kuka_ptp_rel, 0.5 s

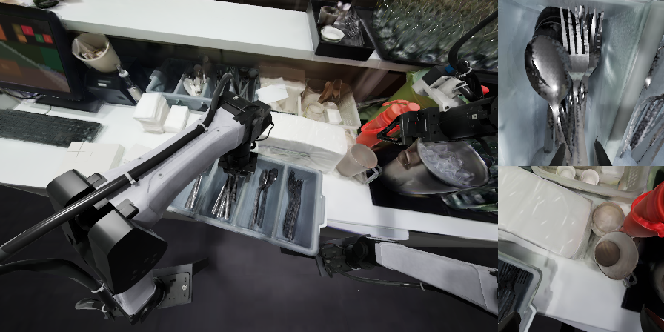R joints -13 77 99 -85 -5 -11, 270 -359 300, 46 -1 -89, -2 -100 1, 92. L joints -43 120 111 -83 0 -26, 288 39 125, -1 1 -100, -29 -96 -1, 20. Camera 84 60 569, 45 -12 -88, -14 -99 7

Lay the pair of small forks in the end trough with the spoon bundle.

L: PTP_REL {A1 0.26, A2 -0.37, A3 -5.04, A4 4.72, A5 -0.01, A6 0.26}
L: GRIP(18.9)
